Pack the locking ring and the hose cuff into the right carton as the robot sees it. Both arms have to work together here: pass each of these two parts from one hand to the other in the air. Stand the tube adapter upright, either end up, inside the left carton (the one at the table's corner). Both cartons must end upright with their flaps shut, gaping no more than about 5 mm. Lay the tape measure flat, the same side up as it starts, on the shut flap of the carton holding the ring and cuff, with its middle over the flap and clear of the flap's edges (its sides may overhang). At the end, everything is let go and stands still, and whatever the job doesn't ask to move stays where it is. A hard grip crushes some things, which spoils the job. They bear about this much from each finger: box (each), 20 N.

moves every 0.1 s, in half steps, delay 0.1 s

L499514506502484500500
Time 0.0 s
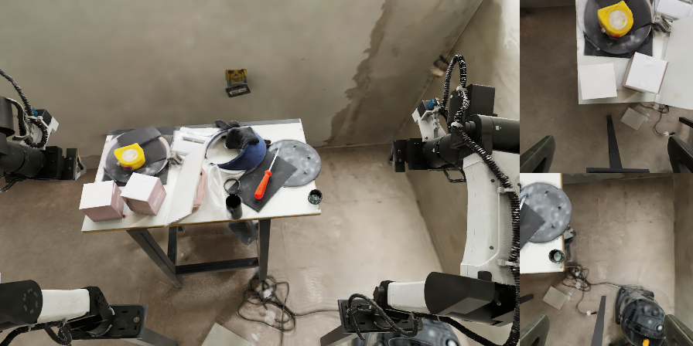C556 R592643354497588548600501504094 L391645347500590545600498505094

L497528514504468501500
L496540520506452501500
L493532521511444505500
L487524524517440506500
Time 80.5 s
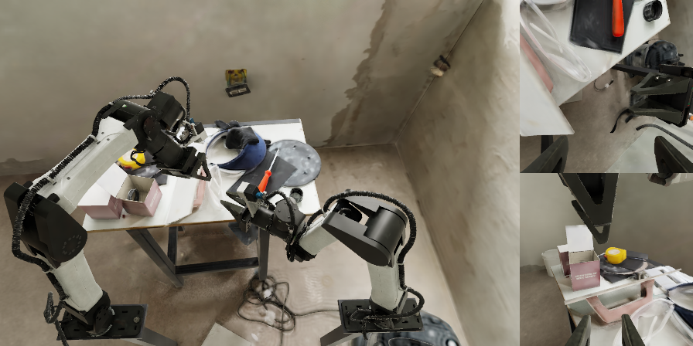C556 R483677350413496549549501587029 L465667357550587498580453461072

R596540519457528464510 L486500487495502503500
R599566517450528458507 L490500492
R601578514446530456509 L493498496
R604584510447530454506 L494498499
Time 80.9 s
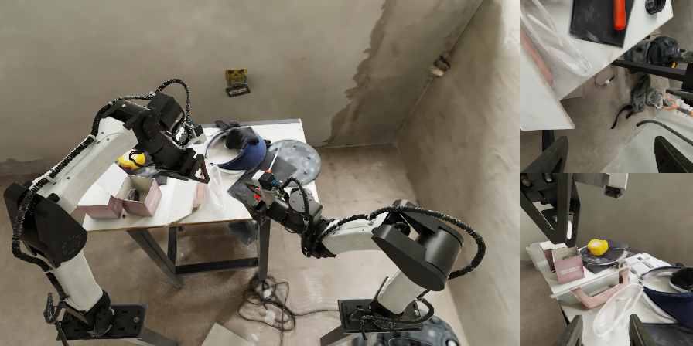C556 R495674354420512559560506580041 L463667356548587495580454461072

R607586505445530453509
R610582503445530453507
R610572503446530456510
R608558503449530460507
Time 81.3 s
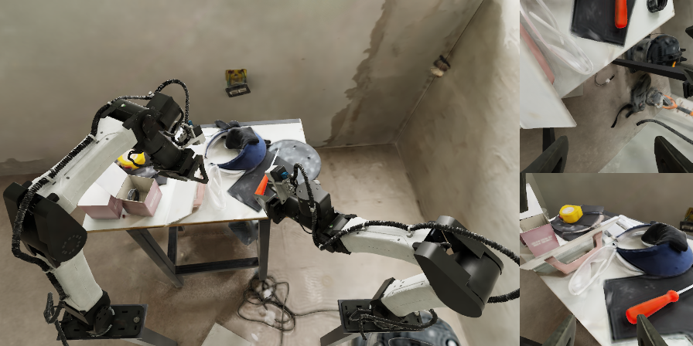C556 R507681356432536564571508570052 L463667356548587495580454462072

R608550501451530461510
R610550495451530461507
R608546493451530461509
R611544489451530463506
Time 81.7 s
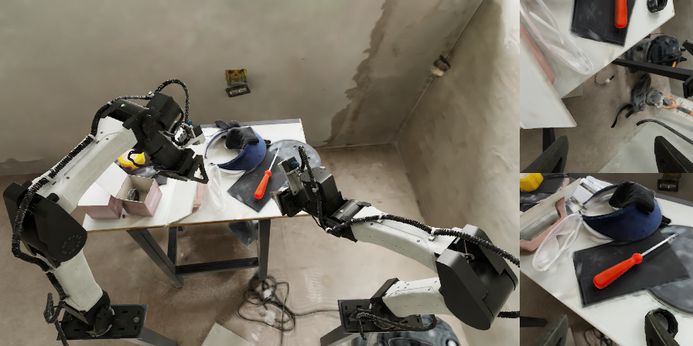C556 R520685360449558563581507558064 L463667356548587495580454462072

R607544488453530463510
R601546485453530463507
R576548480459522471500
R553560481468516477500
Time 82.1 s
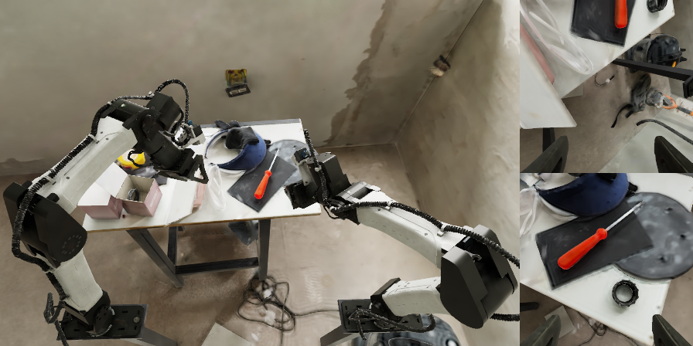C556 R533687364469575558589502545075 L463667356548587495580454462072

R538562486475510484500
R528556494482508490500
R523548497485508493500
R519536498489506495500
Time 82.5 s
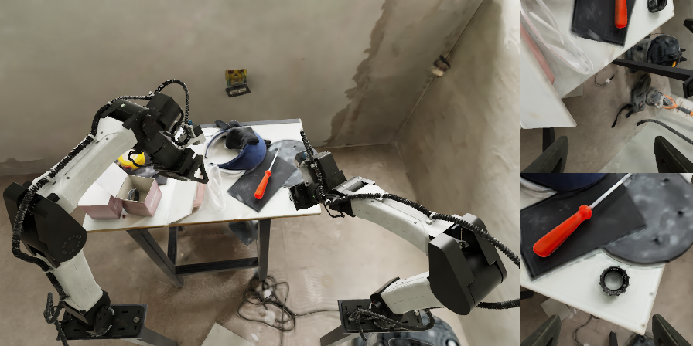C556 R536694364475581553591501543075 L463667356548587495580454462072

R514532501493506496500
R514528503494506499500
R512526503496504499500
R512526503496504499500
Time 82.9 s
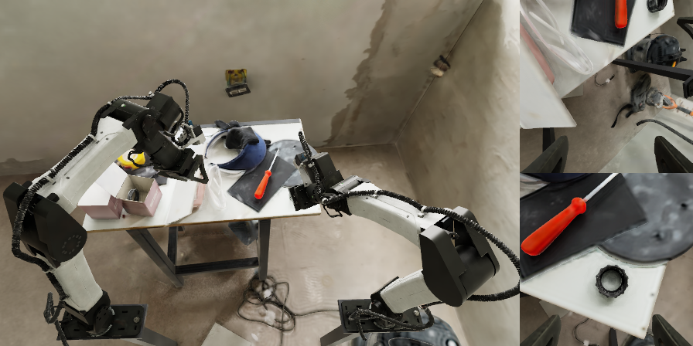C556 R536697365476582552591500542075 L463667356548587495580454462072

R512526501494504499500
R513526495493504496500
R514522491493504496500
R514516491494504499500
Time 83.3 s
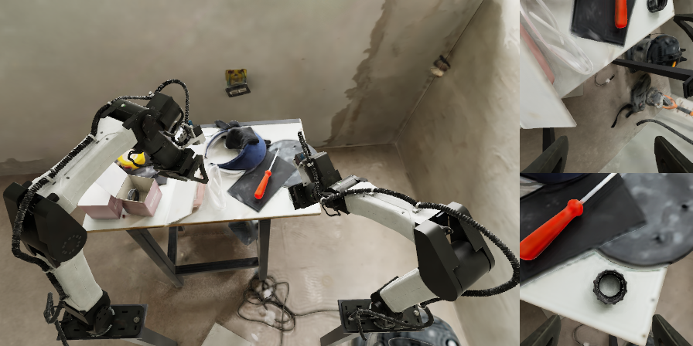C556 R536698366476582552591500541075 L463667356548587495580454462072

R514514491494504499500
R514514491494504499500
R515514489494502499500
R513514488495502497500
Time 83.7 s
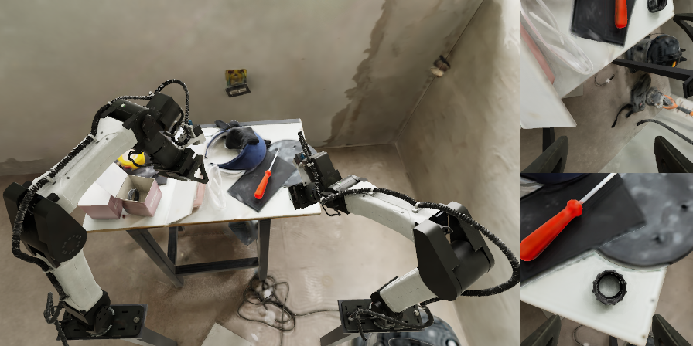C556 R536698367476582552591500541075 L463667356548587495580454462072

R511514488495502497500
R506512489
R506508491
R504506493
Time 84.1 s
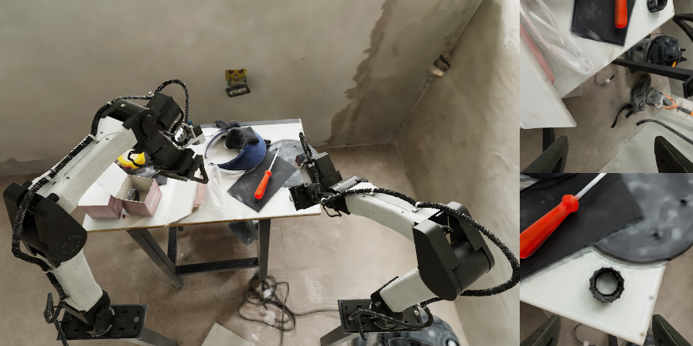C556 R537700366477583551591500540075 L463667356548587495580454462072

R503504495
R503502495
R503502495
R503502497
R503502497
hold
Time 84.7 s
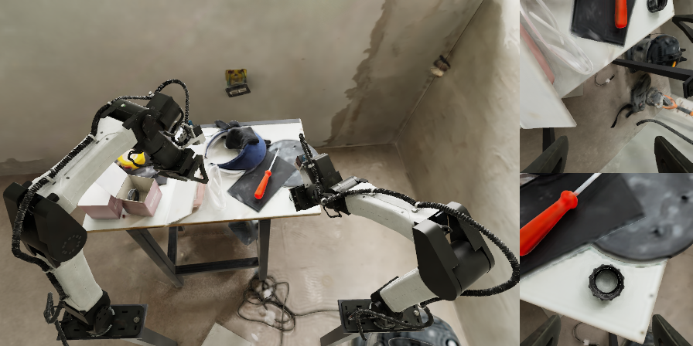C556 R538700366478583551592500540075 L463667356548587495580454462072

hold
hold
hold
hold
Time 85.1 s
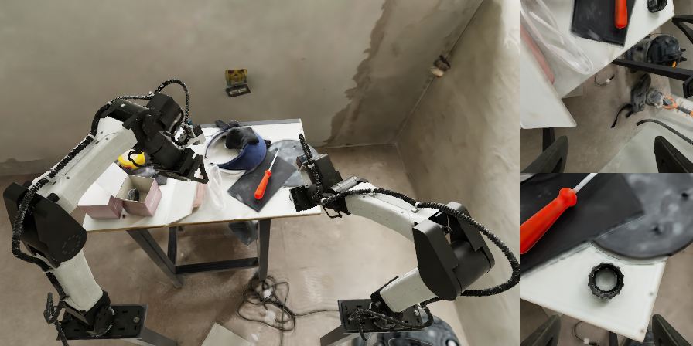C556 R538700365478584550592500540075 L463667356548587495580454461072

R487502522507498506500
R475508542512498509500
R473536547509498506500
R475560550505498503500
R478558546505498503500
R478546546509498506500
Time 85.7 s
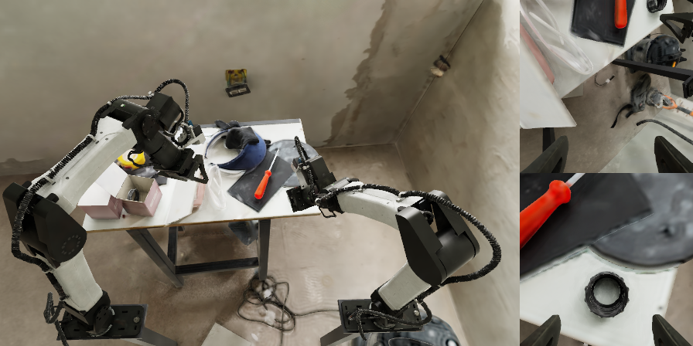C556 R536708368479585549592500540075 L463667356548587495580454461072

R481532539509498506500
R485528532505498503500
R489516522505498503493
R489506520505498503493
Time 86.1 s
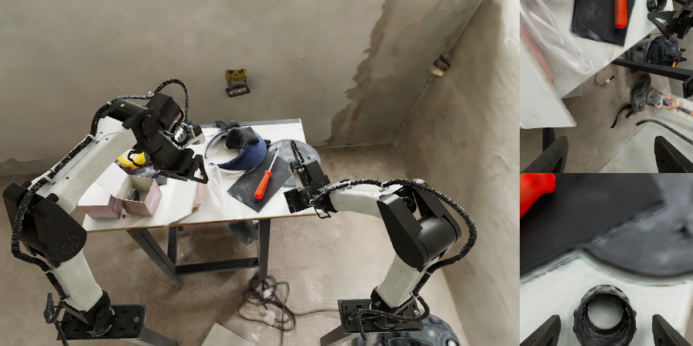C556 R535716371480586547592500539072 L463667356548587495580454461072

R487496522507498506486
R489496522507498506486
R489496520507498506486
R489496520507498506486
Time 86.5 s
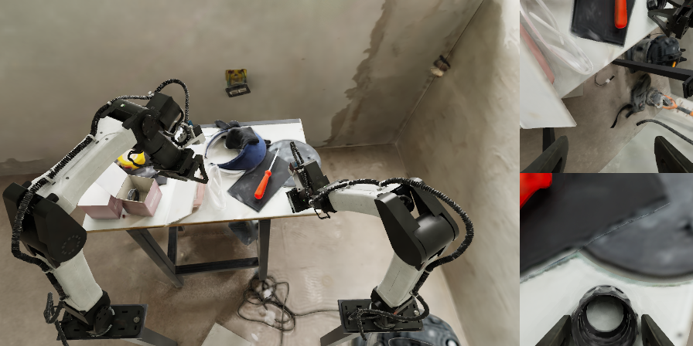C556 R535716371480585548592500539053 L463667356548587495580454461072

R488496518505498505486
R489496512503496503486
R492494508503498503486
R495496505502498500486
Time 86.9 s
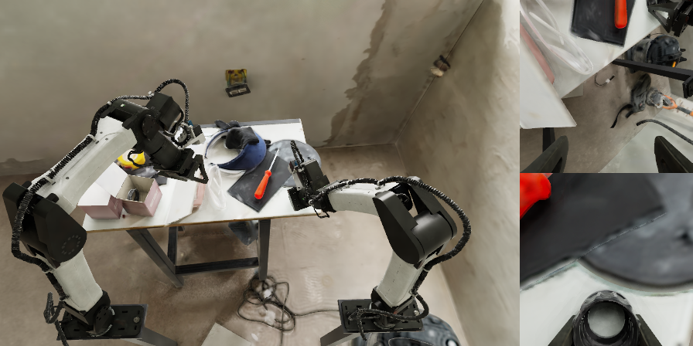C556 R535716373479584550592500539044 L463667356548587495580454461072

R495496505502498500493
R495496503500498500493
R495496503500498500493
R498496500
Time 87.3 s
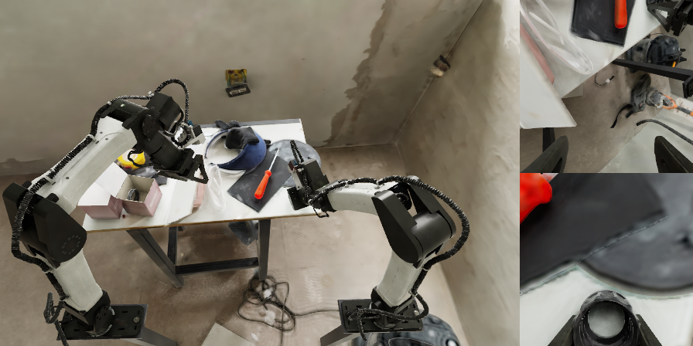C556 R534716374479584551592500539044 L463667356548587495580454461072

R495468503507498504490
R494442509512498509490
R493412513520500512490
R491386514527500516490
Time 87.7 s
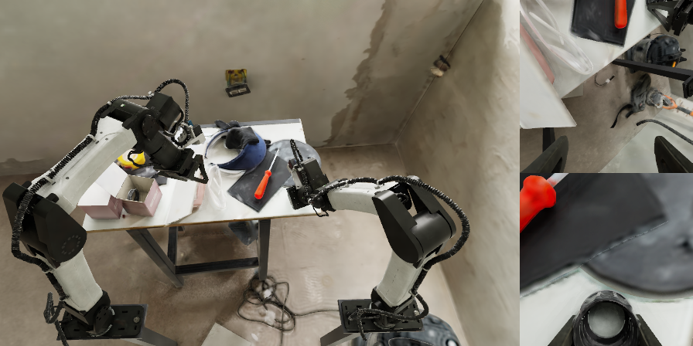C556 R534714374477583551592500540044 L463667356548587495580454461072

R491378514529500517490
R484386497530492521490
R474396480529484525490
R476424476524484520490
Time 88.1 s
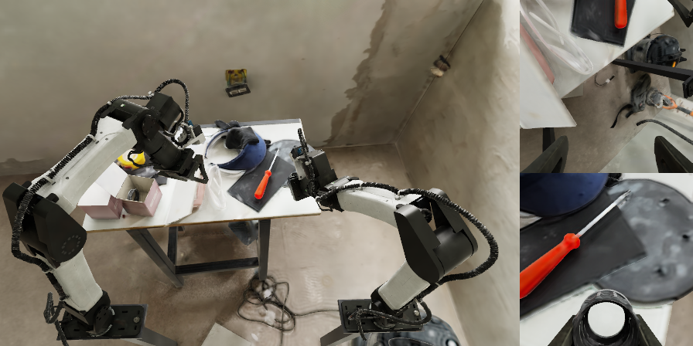C556 R531697376468571563591503542044 L463667356548587495580454461072

R466430468524480522490
R457432464527476524490
R461446465522478521490
R452442467527476524490
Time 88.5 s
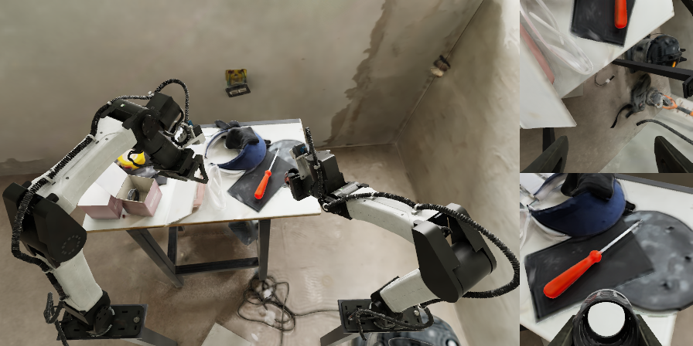C556 R527690372456562565586507550044 L463667356548587495580454461072

R443440471533474528490
R428446466536470532490
R418440464539468535490
R413434467543468538490
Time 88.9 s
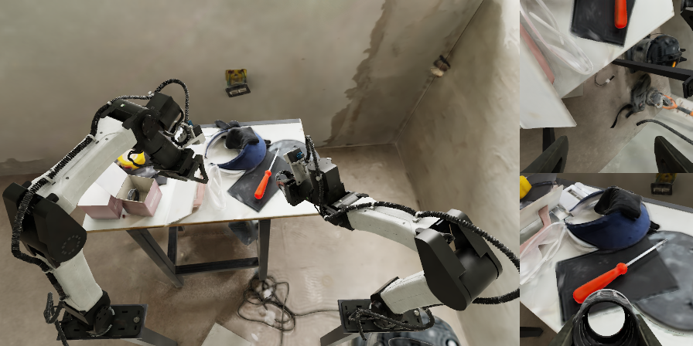C556 R519686369442549565578510562044 L463667356548587495580454461072

R413438469543468538490
R415448469541468538490
R417452468541468538490
R418446464541468538490
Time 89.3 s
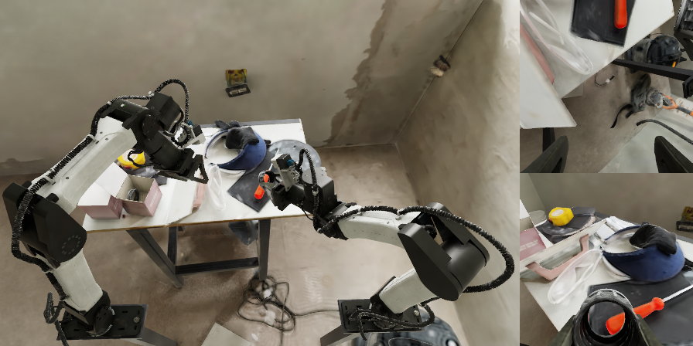C556 R507682366428530562568510573044 L463667356548587495580454461072

R419440460542468540490
R421440458544466540490
R421440460544466542490
R416442463537474535490
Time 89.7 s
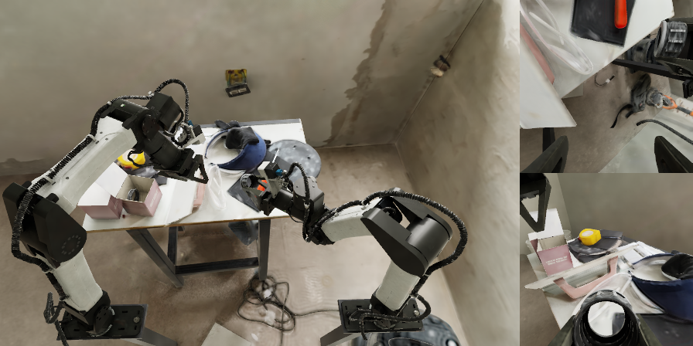C556 R493682362415509552552507585044 L463667356548587495580454461072

R409436466531482529490
R415438465525490524490
R420460472517496518490
R424486483510502512490
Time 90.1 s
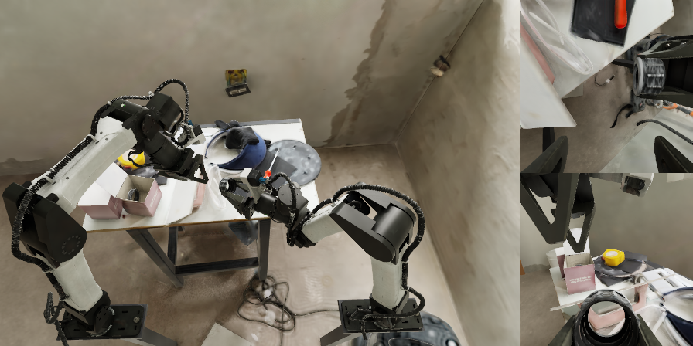C556 R478677356409495542542502591044 L463667356548587495580454461072

R428500493505506507490
R447498497505508507490
R475494501503508505490 L509514498
R497494503501508504490 L517526498
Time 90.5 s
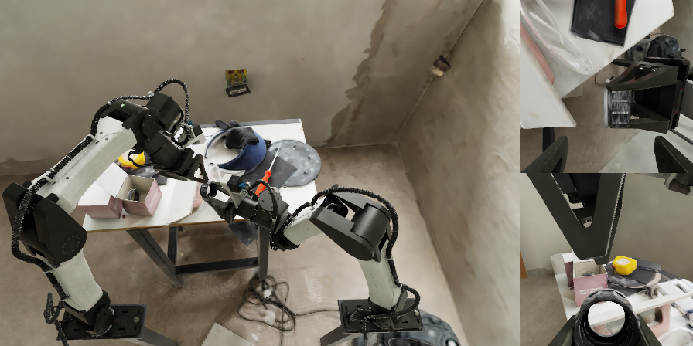C556 R468678354409493541541501591044 L463667356548587495580454462072

R503492505501508504490 L521534496
R503492503501506504490 L524532503
R502490502501506504490 L525526506505502497500
R502490502501506504490 L523520507507502497500
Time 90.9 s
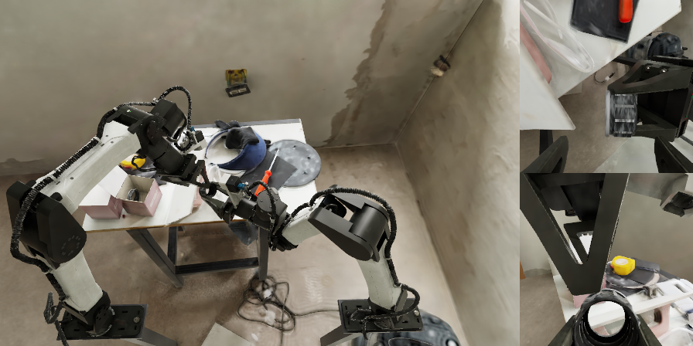C556 R468679355410493543543501590044 L464672354548588493581453463072

R502492500 L521518507507502497500
R500492498 L521518507505502497500
R501494496 L521518505
L520516504
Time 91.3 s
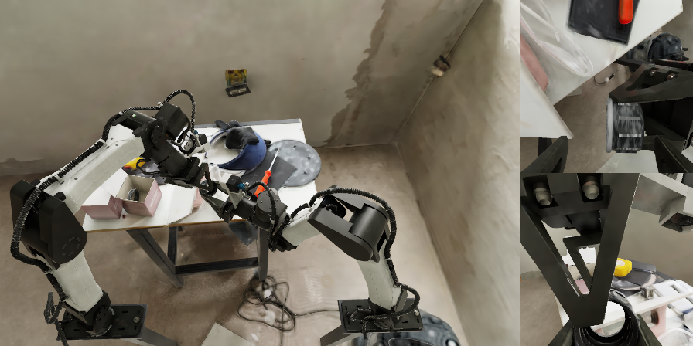C556 R468678355411491545545501589044 L465675355548588493580453463072

L518512504
L516508503
L513506505
L512506503
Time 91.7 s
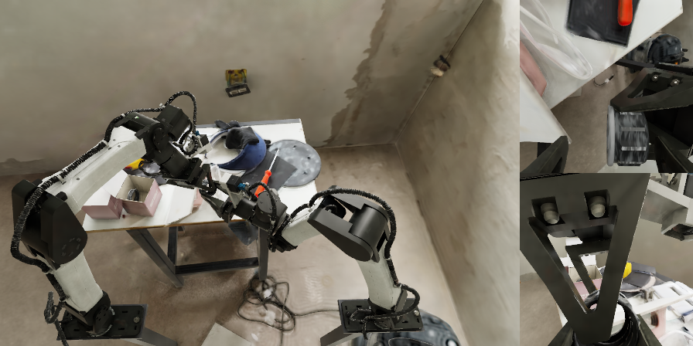C556 R468677355411490545545501589044 L466676355548587494580453463072

L512508503
R500504498 L512506503
L508506502
L506506501
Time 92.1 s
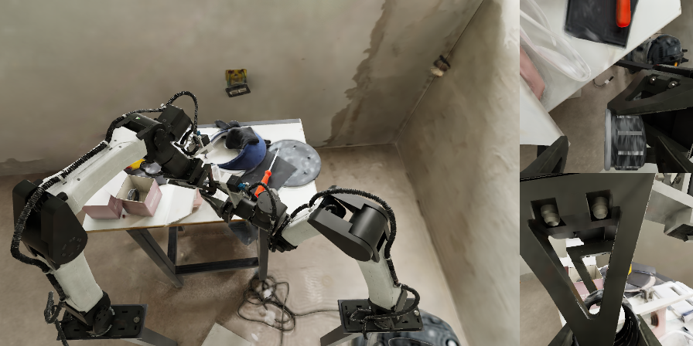C556 R468677355411490545545501589044 L468676355549587494580453462072

L502506502
hold
hold
hold
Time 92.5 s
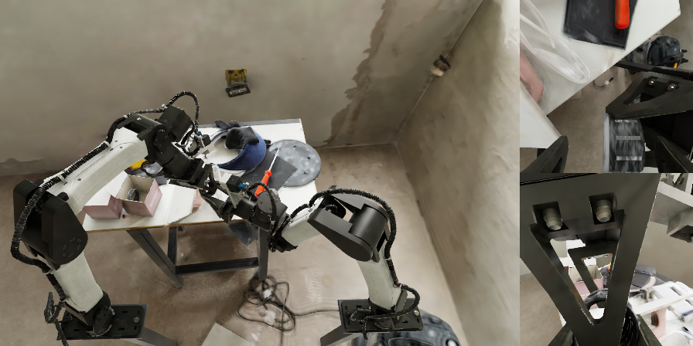C556 R468677355411490545545501589044 L468676355549587495579453462072

hold
L503494497500500502493
L507486495500500502493
L507486495500500502486
L502486498500498502486
L498488502500498502486
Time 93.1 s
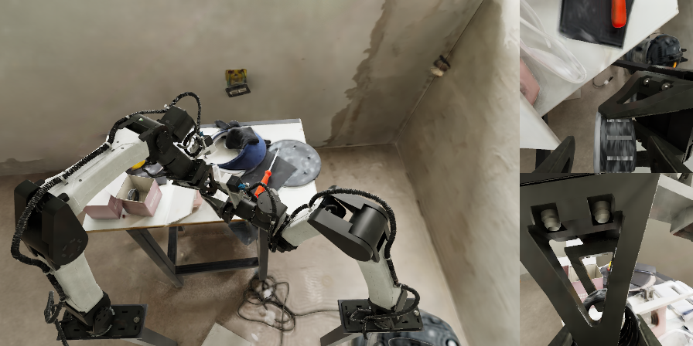C556 R468677355411491545545501589044 L469676354549587494579453461054

L495490503500498502486
L495490503502498502486
L495490503502498502486
L495492503502498502486
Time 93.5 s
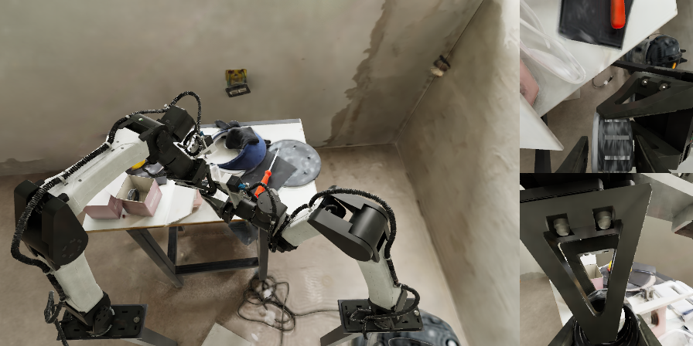C556 R468677355411491545545501589044 L469675355550587495579453461033

L496494501500500502486
L496496499500500502486
L498498500500500500486
R500504502 L498498500498500500493
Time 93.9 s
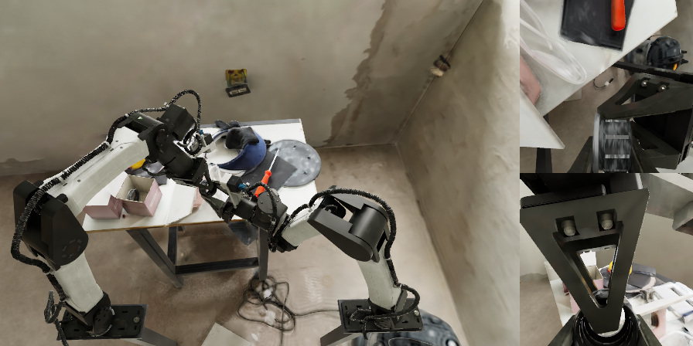C556 R468677355411490545545501589044 L469674355549587496580454461026

R500506502 L498500498498500500493
R500506502498500498524 L500500498498500500493
R500506502498500498524
R500504502500500498515
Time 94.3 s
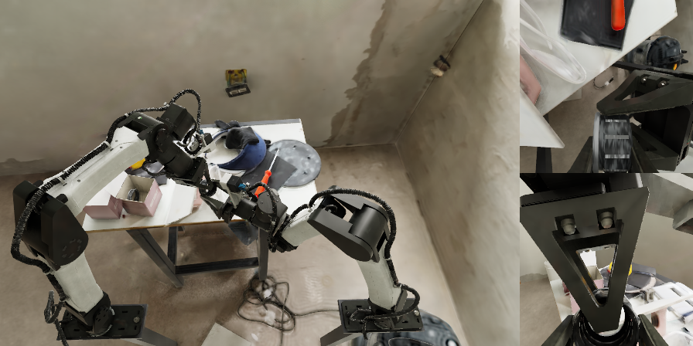C556 R468677355411490545545501589065 L469674355549587496580454461026

R500504502 L500504498
L500504498
L502504498
R527506489 L481486502500500502490
R554508477 L462468504501498506490
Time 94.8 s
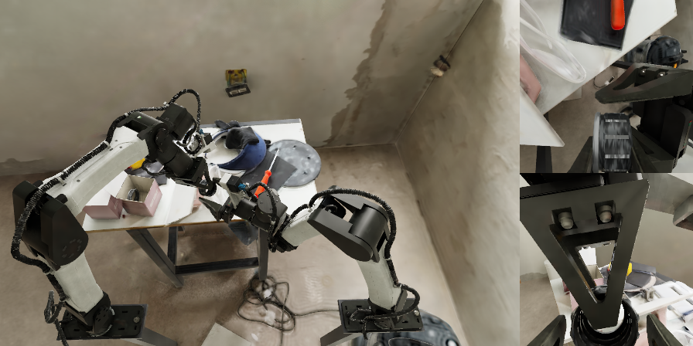C556 R468678355411491545545501589066 L469674354548587495580454462026

R566502469 L451458508502496509490
R576454480503502503500 L434474512504494519490
R581410493507504506500 L418500511503492531490
R569402501507502506500 L423512506503492533490
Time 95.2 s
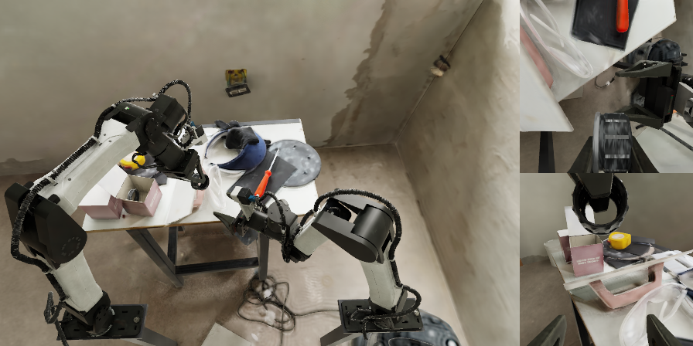C556 R478687350411503546546503589066 L463668356546589497582456464026

R568426507501502494500 L416516510506490536490
R570462509490502479500 L411514515508490539490
R562484505487502475500 L417512515508490537490
R566482506486504472500 L411512513510490539490
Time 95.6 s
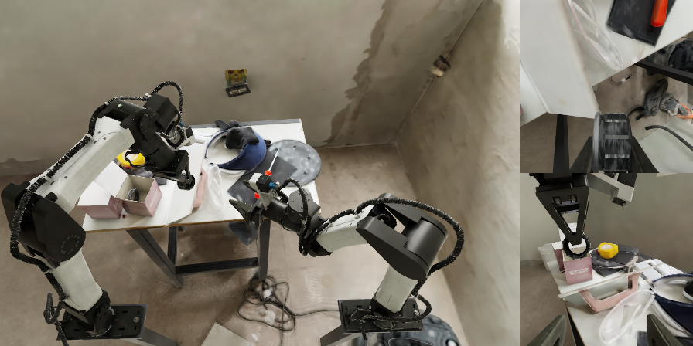C556 R490674353413504550550503587066 L454671358533594499590468469026

R571490505482502468500 L407512515510488541490
R565498504484502470500 L414510510508490539490
R571492505484502470500 L406510510508488541490
R569486505482500468500 L402512507507488542490
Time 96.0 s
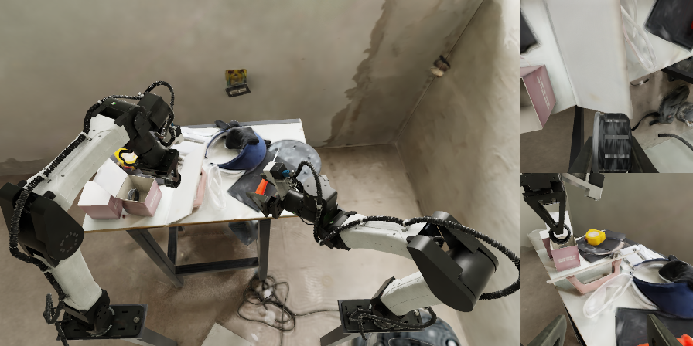C556 R503672355418521553555502584066 L443673361517598504595484474026

R560478505486500472500 L409512505506488540490
R534470501493498484500 L401514505507486544490
R510482490498494491500 L401514505507486544490
R500488490499492496500 L409510503506486540490
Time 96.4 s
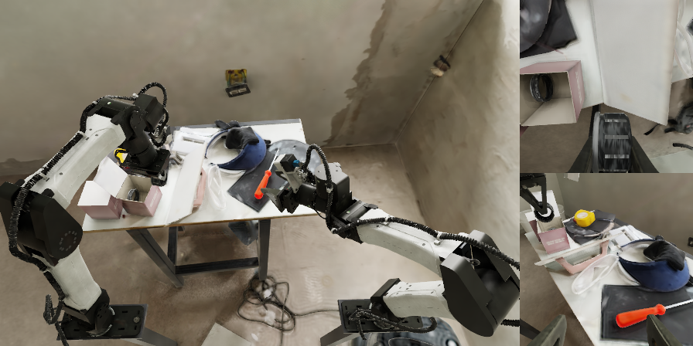C556 R511672357423535553557502582066 L432675363501600507598500479026

R497476495504494501500 L417510504505490532490
R496466499507494504500 L425510504505492524490
R496462501509496506500 L434512502504496517490
R496462501509496506500 L443508506507498514490
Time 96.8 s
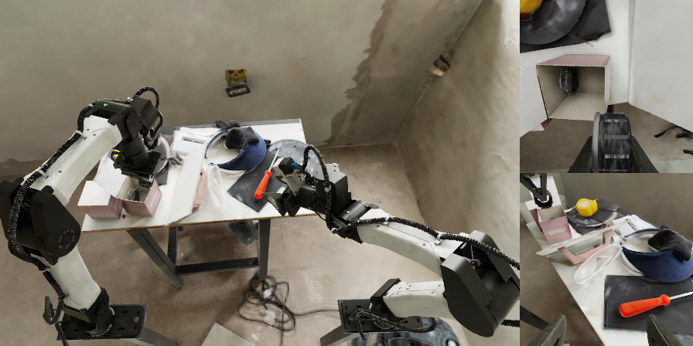C556 R511673356422537551556503583066 L423679363492600504598509485026

R498468502507498506500 L453502510512502513490
R500476502505500503500 L461498512512502511490
R500490502 L463498512512502511490
L463498510512502511490
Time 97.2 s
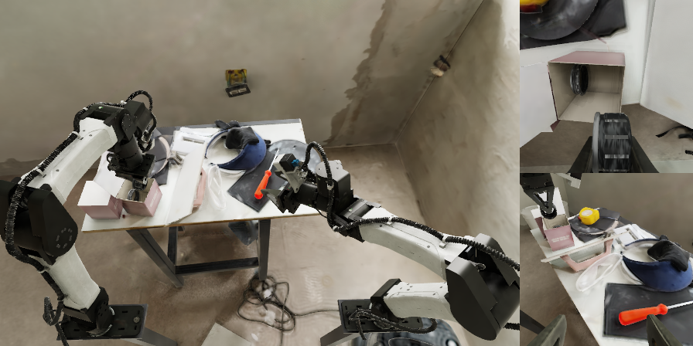C556 R510669356421533551555501584066 L420680363491599504598510486026

L461498510510502510490
L463496508510502510490
L469492510510502510490
L474492507510504510490
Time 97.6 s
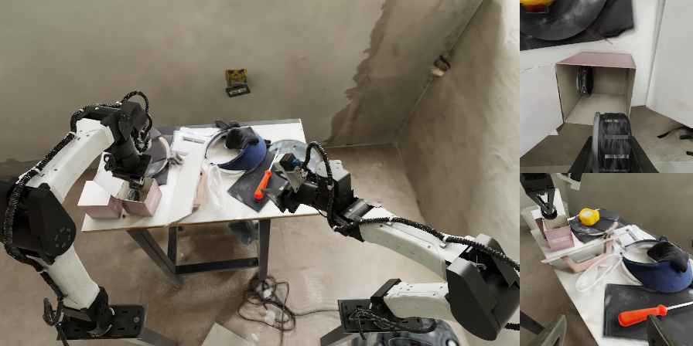C556 R510669356421533551555501584066 L417681364490599504598510486026

L478492506510504510490
L479492504510502510490
L479492504508502510490
L479490504508502510490
